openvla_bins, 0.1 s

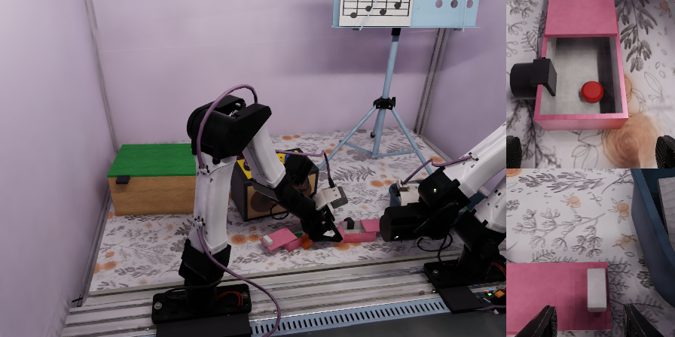R 354 133 988, -8 9 99, 100 -4 8, 33. L 205 151 1012, 77 51 38, 8 51 -85, 71. Camera 688, 1 -85 -52

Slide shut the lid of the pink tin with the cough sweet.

129 129 130 128 128 128 92 130 129 129 128 128 128 197
